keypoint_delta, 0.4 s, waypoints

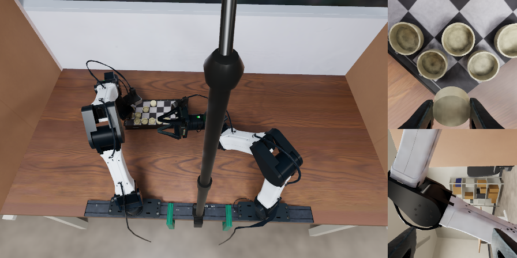R -107 678 421, -98 -13 -17, -12 99 -10, 57. L -305 902 606, 6 99 15, 73 6 -68, 29. Camera 996, 0 86 51, 100 -1 0

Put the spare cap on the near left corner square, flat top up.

R500500500501496500499504500 L501503506496500499503502492
